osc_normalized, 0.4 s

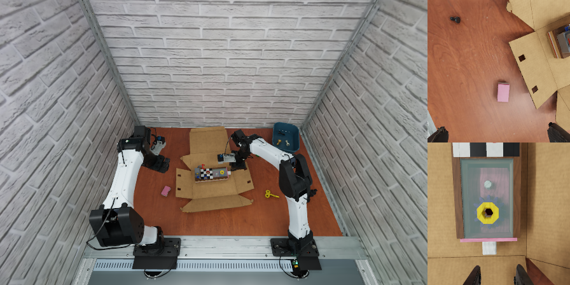R 373 -44 76, -1 33 -94, 100 9 2, 33. L 295 313 215, 29 -6 -96, -29 -96 -3, 85. Camera -124 64 901, 63 -1 -78, 0 -100 1

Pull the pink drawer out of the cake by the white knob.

[0.002, 0.000, 0.000, -0.004, 0.003, -0.006, 0.32, -0.039, 0.046, -0.064, -0.019, -0.039, 0.086, -0.81]
